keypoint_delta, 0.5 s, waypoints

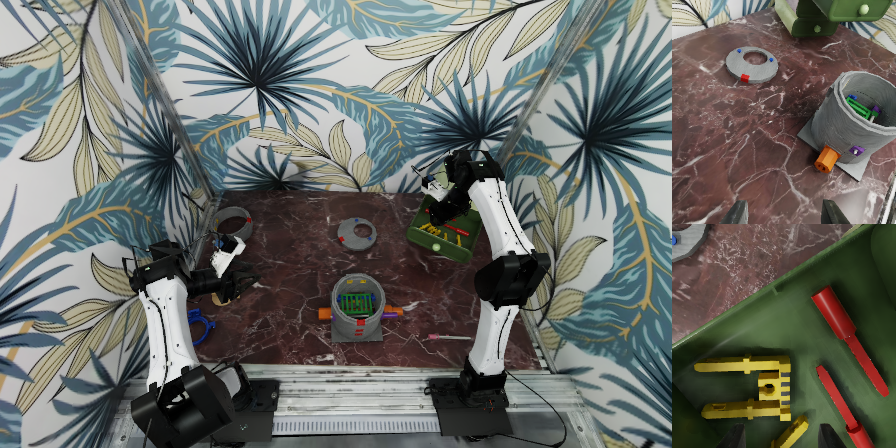R 332 670 544, -3 98 22, 87 -8 48, 39. L -202 637 335, 74 50 46, 61 -19 -77, 40. Camera 890, 1 79 61, 100 -2 0

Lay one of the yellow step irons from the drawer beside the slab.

R502504500489499491497503497 L500500500502500497497501504
